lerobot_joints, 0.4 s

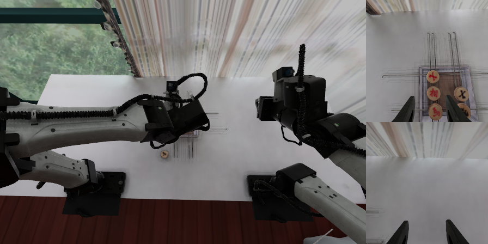R joints 21 46 32 -32 13 13, 251 -256 137, 71 3 -70, 4 -100 -1, 48. L joints -67 92 59 -40 -37 -62, 221 49 97, 64 2 -77, 2 -100 -2, 40. Camera -38 2 614, 41 2 -91, 2 -100 -1
{"right_j1.pos": 20.7, "right_j2.pos": 46.2, "right_j3.pos": 32.3, "right_j4.pos": -32.2, "right_j5.pos": 12.9, "right_j6.pos": 13.3, "right_grip.pos": 51, "left_j1.pos": -66.9, "left_j2.pos": 91.9, "left_j3.pos": 58.7, "left_j4.pos": -40.1, "left_j5.pos": -36.6, "left_j6.pos": -61.9, "left_grip.pos": 43}

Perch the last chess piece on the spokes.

{"right_j1.pos": 20.7, "right_j2.pos": 46.2, "right_j3.pos": 32.3, "right_j4.pos": -32.2, "right_j5.pos": 12.8, "right_j6.pos": 13.3, "right_grip.pos": 52, "left_j1.pos": -68.9, "left_j2.pos": 87.7, "left_j3.pos": 62.1, "left_j4.pos": -55.9, "left_j5.pos": -23.4, "left_j6.pos": -68.6, "left_grip.pos": 42}
